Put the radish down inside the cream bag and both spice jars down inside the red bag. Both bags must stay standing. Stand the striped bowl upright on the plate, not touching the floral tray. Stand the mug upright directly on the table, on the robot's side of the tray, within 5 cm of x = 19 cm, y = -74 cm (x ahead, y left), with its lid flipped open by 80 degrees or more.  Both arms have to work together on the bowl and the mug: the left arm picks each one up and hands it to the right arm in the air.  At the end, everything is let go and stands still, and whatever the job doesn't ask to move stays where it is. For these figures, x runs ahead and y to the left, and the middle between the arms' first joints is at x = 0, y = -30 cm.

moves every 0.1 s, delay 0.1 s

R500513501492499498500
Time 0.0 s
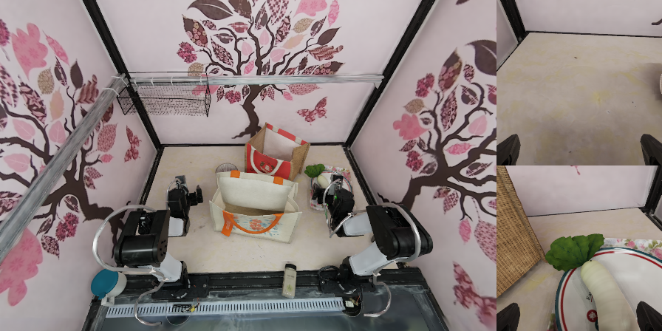C550 R590692380503529596600506495097 L430695379488536592599502513096

R500527502483499497500
R501533510473497495500
R501532518467496494500
R502528521463495493480
R503529517459494493480
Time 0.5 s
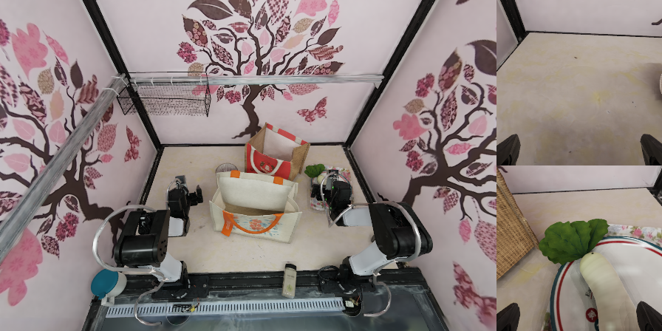C550 R590697387503547588600501496092 L430695379488536592599502513096

R504529509456493493489
R504527503455493494500
R504522495454491494500
R504517489453490495500
R504512483453489495500
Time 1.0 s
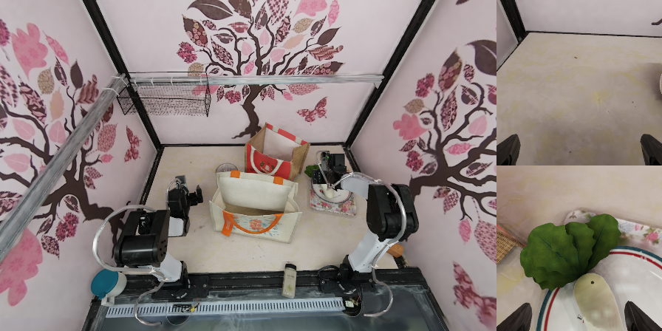C550 R592699400504578562600493504077 L430695379488536592599502513096

R505509478453488496500
R505506474455487497500
R506503473457486498500
R506503475464488499500
R505502479471489500500
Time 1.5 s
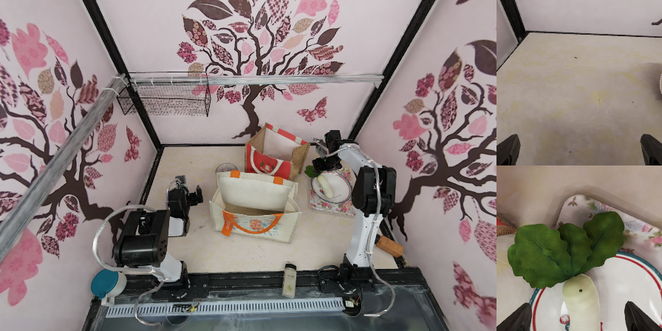C550 R594696405504597526598491520077 L430695379488536592599502513096

R503503482479492501500
R502503489486495501500
R501504489490497502500
R500504489492498502500
R499505488493498502500
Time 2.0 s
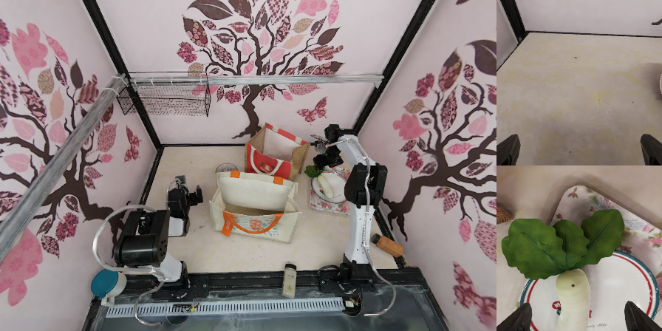C550 R596695406504599513596493527077 L430695379488536592599502513096

R499505490494499502500
R499505491495499502500
R499505491495499502500
R499504493495499501500
R499504495496499501500
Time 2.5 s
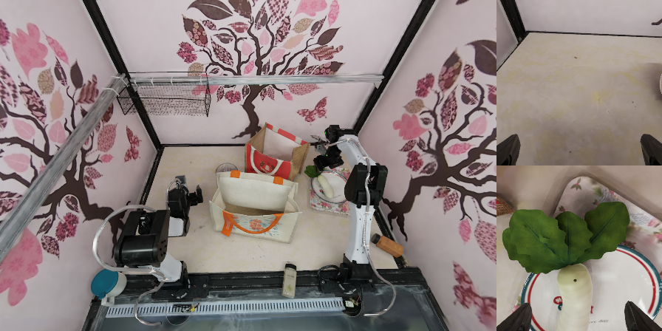C550 R596696404503600510596495528077 L430695379488536592599502513096

R499502497
hold
hold
R501498501
R501498501
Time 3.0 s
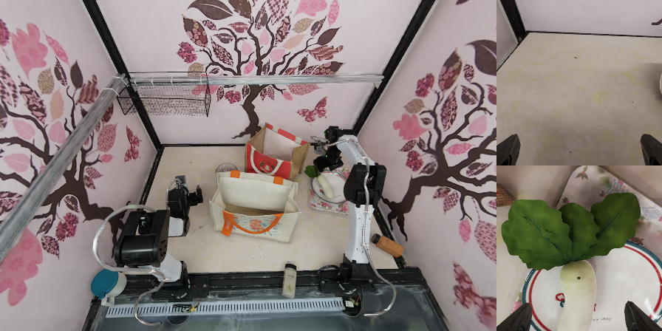C550 R596697403502600506596497529077 L430695379488536592599502513096

R501498501
R500498501
R500498501
R500498501
R500498501
R500498501
R501502495497501499500
R502505489492501498500
R503514486487501497500
R504525485482501496500
R503535486482501497500
R503536487484501497500
R503529488488501498500
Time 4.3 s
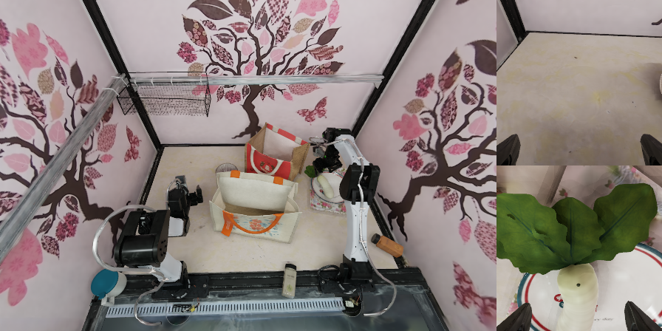C550 R596703402502600495596500529077 L430695379488536592599502513096

R503517493492501498500
R503513495495501498500
R502513495495501498500
R502516493494501498500
R502518493493501498500
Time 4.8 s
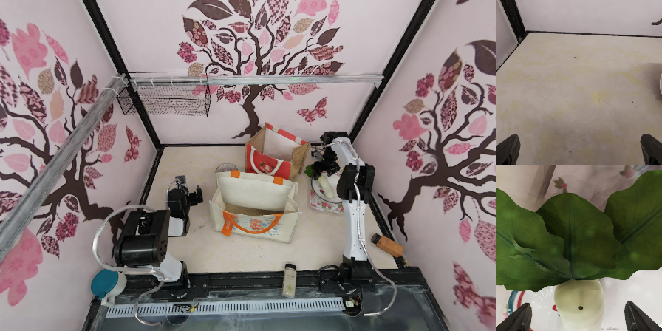C550 R596707401502599489596501529077 L430695379488536592599502513096

R502518493494501498500
R502515494494501498500
R502513494495501498500
R502512494495501498495
R502511493495501498495
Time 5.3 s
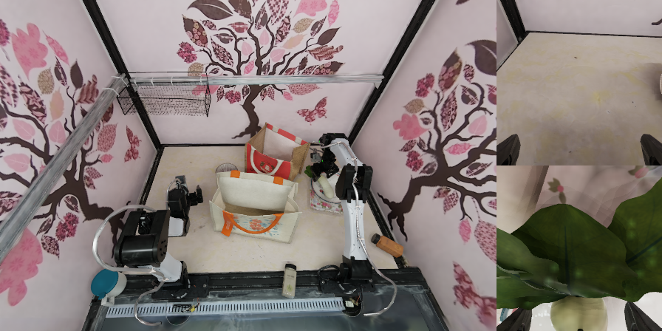C550 R596711401502599487596502529076 L430695379488536592599502513096

R502509493496501498492
R502508493496501498492
R502508493496501498492
R502508493496501498492
R501508494496501498492
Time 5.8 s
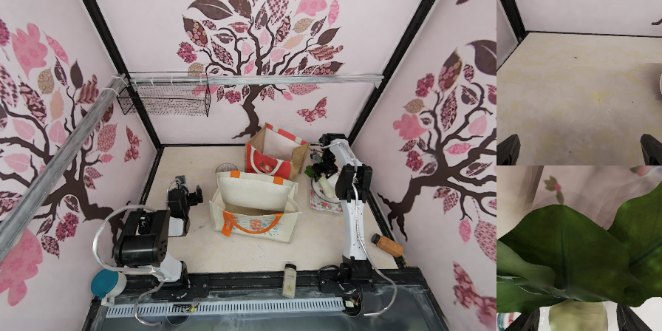C550 R596711401503599486596502529063 L430695379488536592599502513096

R501507494496501499492
R501504496497500499492
R500500498499500500492
R500497500501500500492
R500497501501500500492
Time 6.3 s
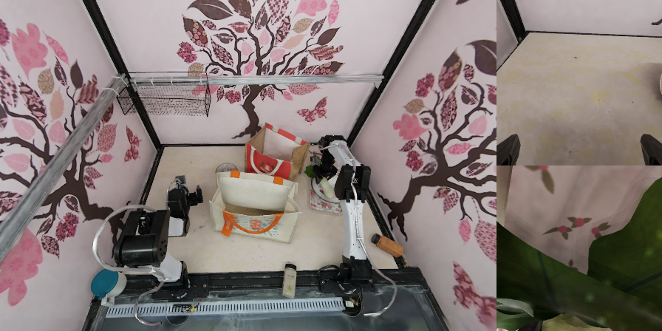C550 R597714399504598482596501528049 L430695379488536592599502513096

R500497502501500500492
R499496503502500500492
R500496503502500500492
R500496503502500500492
R500496503502500500495
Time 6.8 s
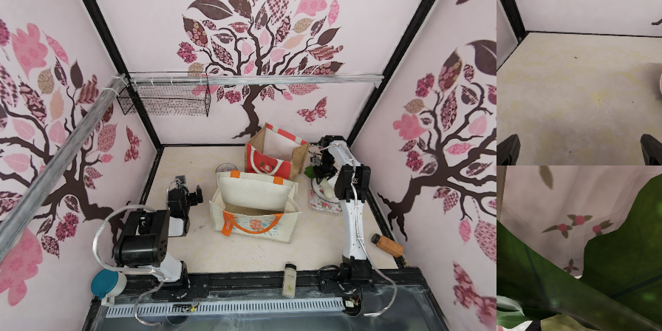C550 R597714398504598481596502528042 L430695379488536592599502513096

R500496503502500500506
R500496503
R500496503
R500496503
R500496503
R500496503
R500496503
R500497503
R500497503
R500497503
R500497502
R500497501
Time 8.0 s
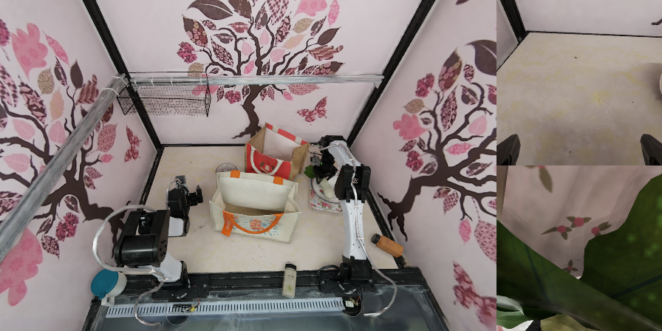C550 R597714399504598482596501528042 L430695379488536592599502513096

R500497500
R499498498
R499499497
R500500497
R500500497
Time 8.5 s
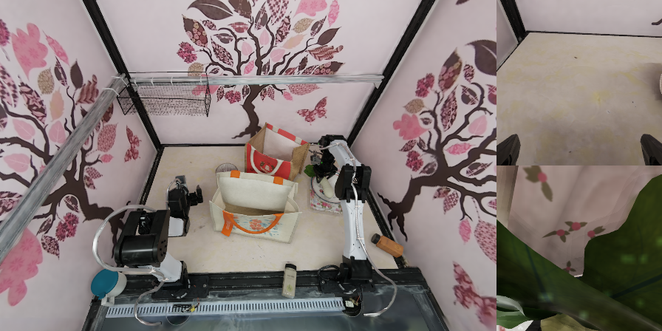C550 R597714400504599484596501528042 L430695379488536592599502513096

R500500497
R500500497
R500500497
R500500498
hold
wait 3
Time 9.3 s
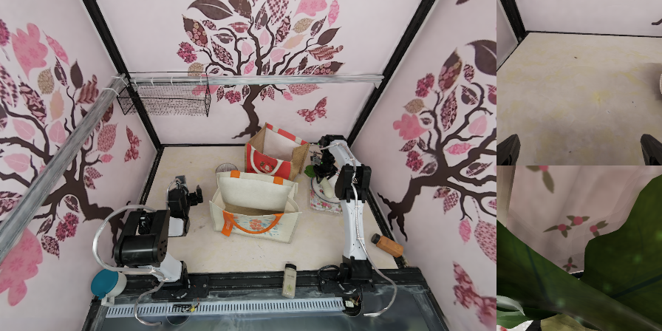C550 R597713399504598483596501528042 L430695379488536592599502513096

hold
R500495501502500500500
R500488500503499501500
R497471497507497503500
R494456495510495505500
R489437488516489513500
R485426485521483520500
R477422480524480523500
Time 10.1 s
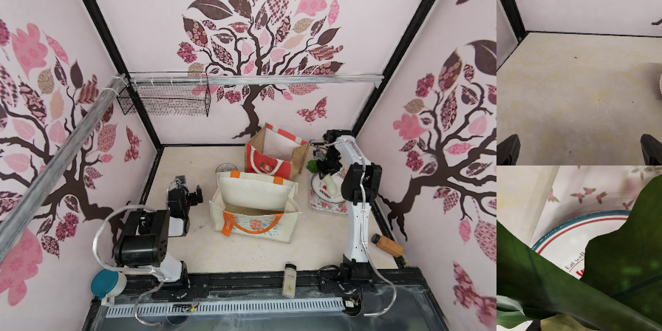C550 R596697395499600492595503532042 L430695379488536592599502513096

R471423482527479523500
R458430485527478522500
R450436487526477520500
R443440490526477518500
R437441491525476517500
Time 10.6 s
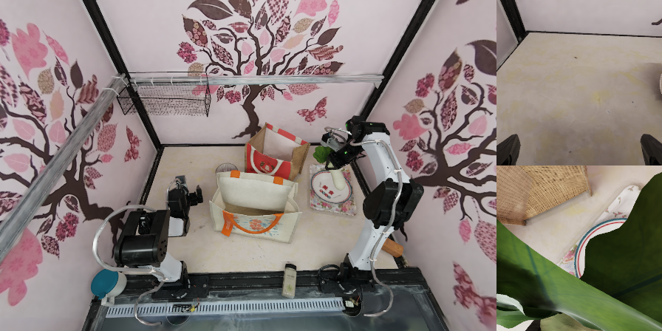C550 R587663384475594523584509553042 L430695379488536592599502513096

R433441492525476516500
R433441493525476515500
R431442493524477514500
R430439493524477514500
R426441489524477514500
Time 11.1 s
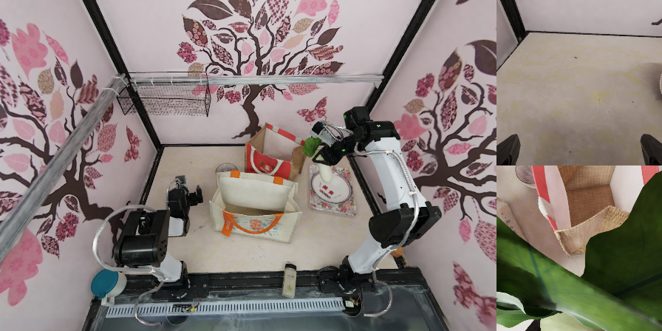C550 R563640376453580537566503575042 L430695379488536592599502513096

R424443486522477515500
R421454479518476515500
R418460476514476515500
R419473472510477515500
R420480470508477514500
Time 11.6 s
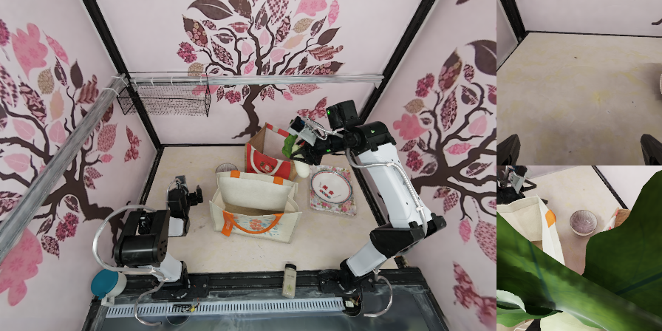C550 R534623364432565534540494592042 L430695379488536592599502513096

R425489471505479513500
R429498472503480512500
R435510478502483509500
R439518483502485507500
R448532496502491503500
